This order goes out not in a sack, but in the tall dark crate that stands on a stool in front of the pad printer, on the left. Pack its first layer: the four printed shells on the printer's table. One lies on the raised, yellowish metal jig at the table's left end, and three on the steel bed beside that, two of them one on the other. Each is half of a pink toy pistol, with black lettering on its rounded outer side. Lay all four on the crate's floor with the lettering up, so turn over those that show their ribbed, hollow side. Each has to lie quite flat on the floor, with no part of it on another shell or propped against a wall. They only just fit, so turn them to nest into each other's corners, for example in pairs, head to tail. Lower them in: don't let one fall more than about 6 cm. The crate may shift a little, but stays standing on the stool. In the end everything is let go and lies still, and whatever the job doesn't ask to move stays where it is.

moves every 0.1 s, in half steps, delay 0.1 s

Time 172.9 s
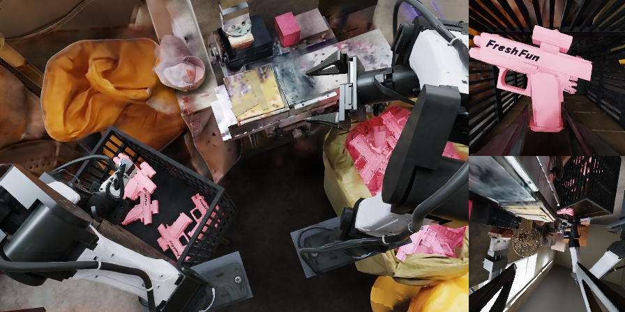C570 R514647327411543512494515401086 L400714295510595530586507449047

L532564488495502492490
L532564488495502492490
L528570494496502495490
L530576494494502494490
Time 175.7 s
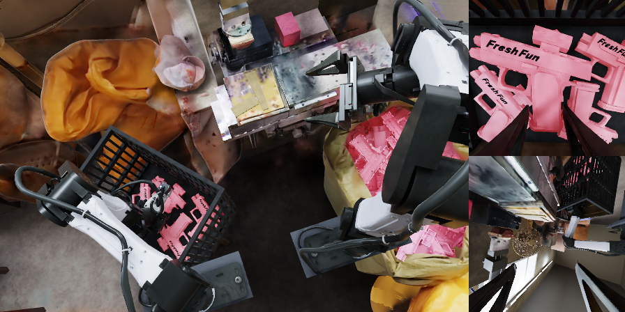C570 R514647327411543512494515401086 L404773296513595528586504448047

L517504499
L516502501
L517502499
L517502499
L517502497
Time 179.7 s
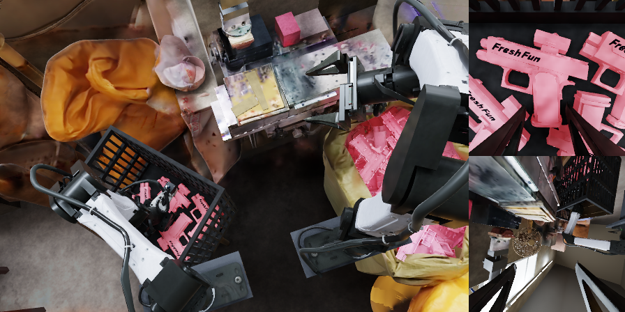C570 R514647327411543512494515401086 L406779298513595528586504448055

L491488506
L494482506
L495472504
L495460504
L486444510
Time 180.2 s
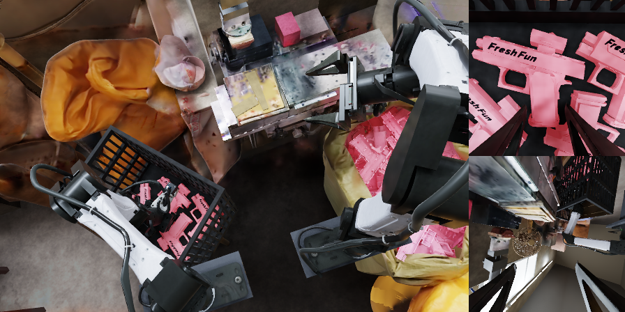C570 R514647327411543512494515401086 L408778296514595527586502448055

L480432516506500506500
L480422520506500506500
L484416521504500505500
L489412521504500505500
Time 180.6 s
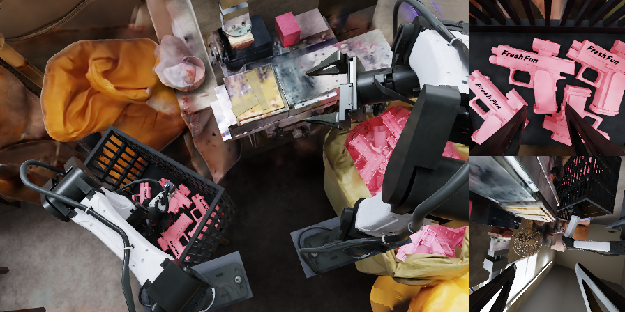C570 R514647327411543512494515401086 L408770297514595527586502448055

L491408521504500505500
L491406518504500505500
L490404515504500505500
L488400514504500505500
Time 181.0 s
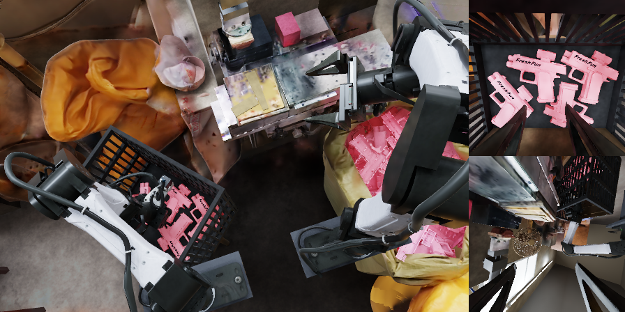C570 R514647327411543512494515401086 L409757298514595527585502448055

L490398512504500505500
L488394511505500508500
L489392510505500508500
L490388508505500508500
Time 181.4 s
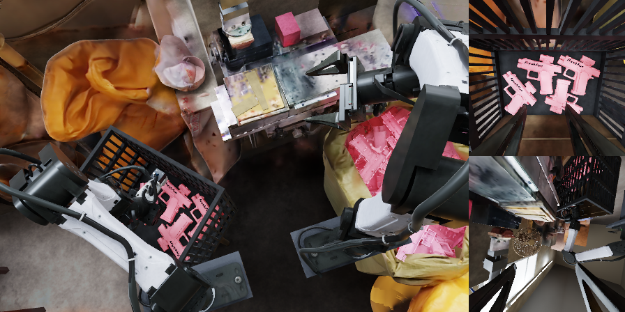C570 R514647327411543512494515401086 L409742298514595527585502448055

L490384508505500508500
L491378506505500508500
L491374506505500508500
L492368505505500508500
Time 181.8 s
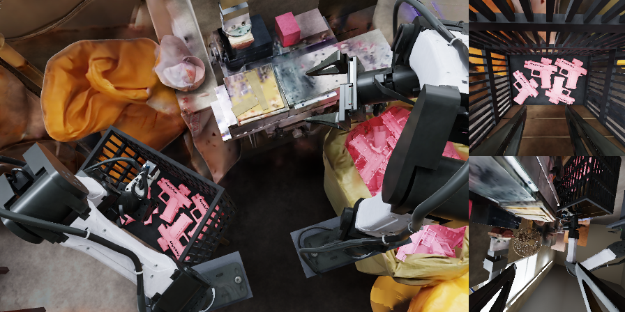C570 R514647327411543512494515401086 L409723298515595527585501448055

L492364505505500508500
L489364495505500508500
L485364490506500509500
L470374473510500511500
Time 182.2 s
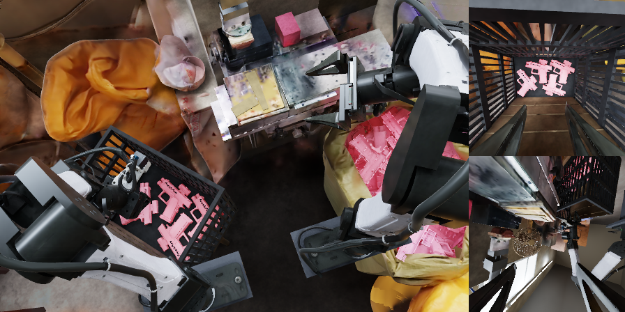C570 R514647327411543512494515401086 L412703295518595524585497448055

L455384456512502515500
L457420460510502514500
L467452478510506514500
L476472489510508511500
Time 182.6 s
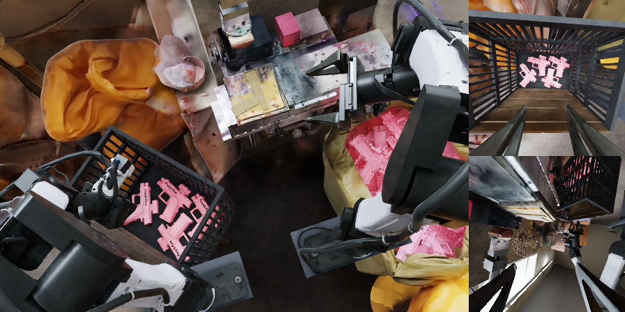C570 R514647327411543512494515401086 L408690288515595526587500450055

L480474490508506510500
L480474490508506510500
L480474490508504510500
L482476491506504509500
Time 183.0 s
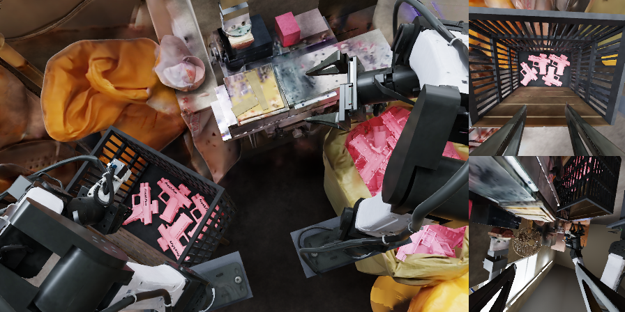C570 R514647327411543512494515401086 L407689285515595526586500449055

L485476497507504507500
L484478502506504509500
L483478503508504510500
L482478505508502510500
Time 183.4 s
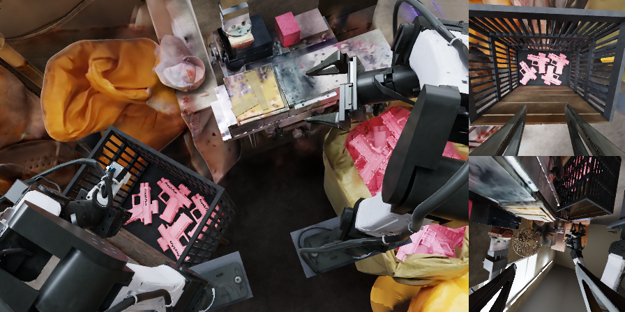C570 R514647327411543512494515401086 L407689284516595525586499448055

L482478505508502510500
L484478506508502510500
L487482506507502507500
L491490506504502505500
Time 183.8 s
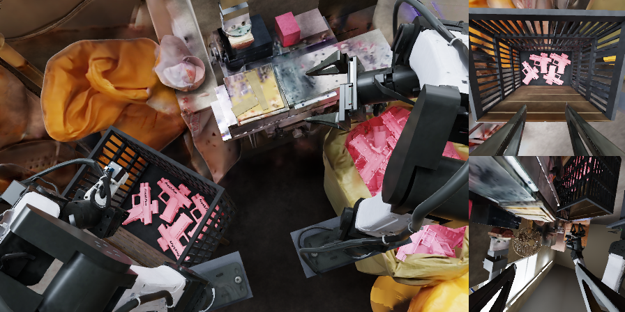C570 R514647327411543512494515401086 L406687284513595528585503448055

L495496504
hold
hold
hold
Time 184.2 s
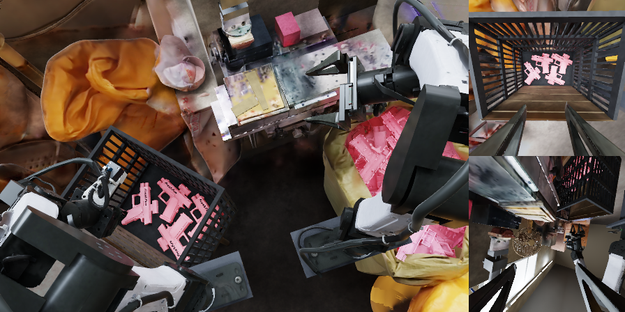C570 R514647327411543512494515401086 L405686285513595528585504448055

hold
hold
hold
hold
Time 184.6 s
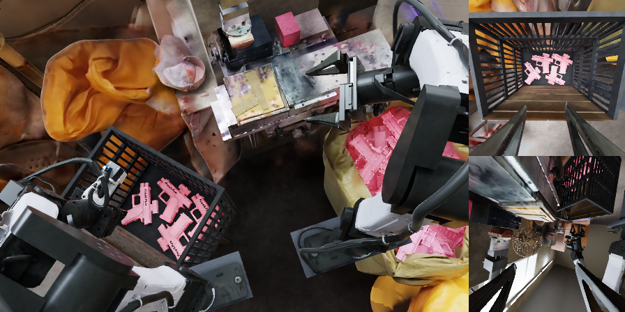C570 R514647327411543512494515401086 L405686285512595528585504448055

hold
hold
hold
hold
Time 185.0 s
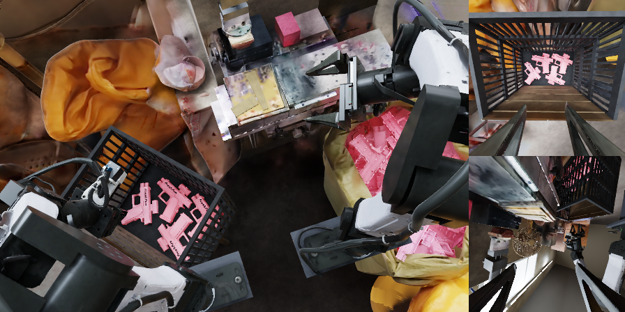C570 R514647327411543512494515401086 L405686285512595528585504448055

hold
hold
hold
hold
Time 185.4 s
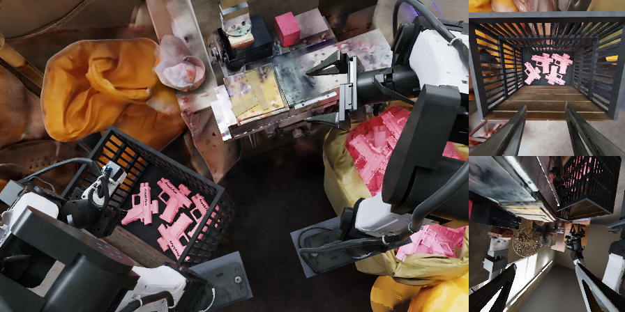C570 R514647327411543512494515401086 L405686285512595528585504448055

done
